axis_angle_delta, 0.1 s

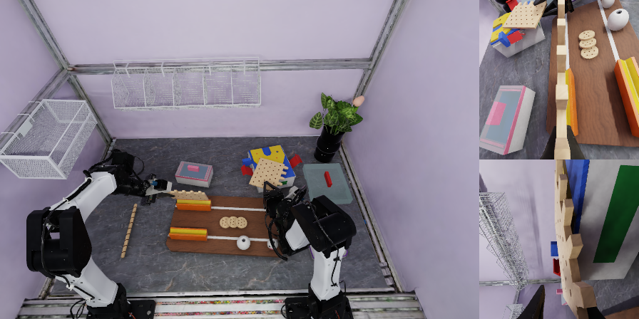R 400 -170 89, 96 25 -10, -8 -6 -99, 33. L 342 174 140, 14 -80 -59, -95 7 -32, 6. Camera -118 -63 881, 64 -1 -77, -2 -100 -1

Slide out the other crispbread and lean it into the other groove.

right position: 0.3 -0.2 -0.5; rotation: -0.80 0.54 -0.27 1.8; gripper: 3.4
left position: 0.0 0.0 0.0; gripper: 0.0
